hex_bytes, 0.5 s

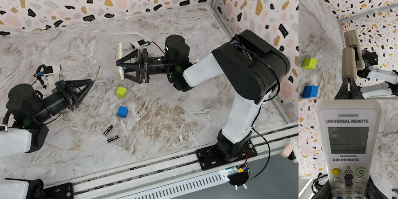R -93 527 424, -100 1 -9, 2 100 -2, 48. L -190 534 371, 73 8 68, 22 -97 -12, 5. Camera 698, 0 86 50, 100 0 0

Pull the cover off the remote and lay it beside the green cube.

800800800800800800F467AE68F813AB58A7B8DF92
